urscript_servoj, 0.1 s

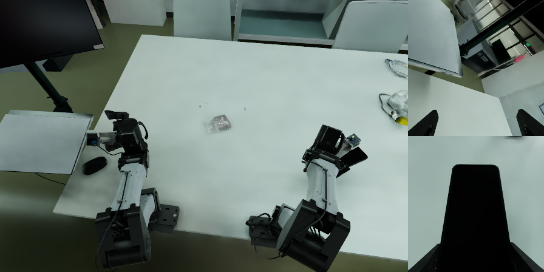R joints -22 60 37 -26 28 26, 232 -408 142, 36 -65 -67, -86 -51 3, 78. L joints 17 47 19 18 -41 -63, 239 419 220, 52 84 -13, 53 -21 82, 94. Camera -196 4 858, 55 8 -83, 13 -99 -1
servoj([-0.3786, 1.0387, 0.6403, -0.4620, 0.4967, 0.4568]) # right
rq_move(45) # right
servoj([0.2987, 0.8154, 0.3252, 0.3182, -0.7093, -1.0966]) # left
rq_move(3) # left

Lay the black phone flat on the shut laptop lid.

servoj([-0.3326, 0.9149, 0.5702, -0.4214, 0.3241, 0.2741]) # right
rq_move(155) # right
servoj([0.2776, 0.7491, 0.2991, 0.2295, -0.5688, -0.9406]) # left
rq_move(0) # left
